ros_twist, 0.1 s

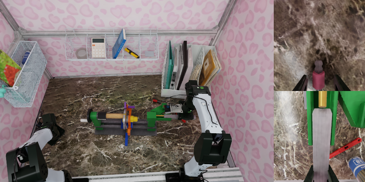R 293 -302 163, 0 19 -98, 100 -8 -1, 20. L 266 431 16, 21 32 -92, 84 -54 1, 42. Camera -88 -45 979, 57 -3 -82, -5 -100 0

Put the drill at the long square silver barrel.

right_twist: {linear: {x: 0.002, y: 0.029, z: -0.010}, angular: {x: 0.03, y: 0.00, z: 0.04}}
right_gripper: {position: 0.000}
left_twist: {linear: {x: 0.000, y: 0.003, z: 0.000}, angular: {x: 0.00, y: 0.00, z: 0.00}}
left_gripper: {position: 0.036}
